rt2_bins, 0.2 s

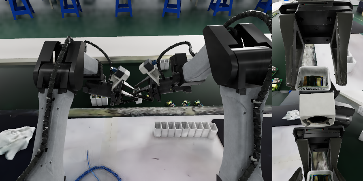R 408 1 130, 12 95 -29, 99 -14 -6, 44. L 412 7 101, -12 -97 -20, -99 12 1, 35. Camera -109 11 573, 76 -1 -65, -2 -100 -1

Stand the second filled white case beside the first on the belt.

0 126 121 134 127 129 128 132 135 136 128 129 129 137 175
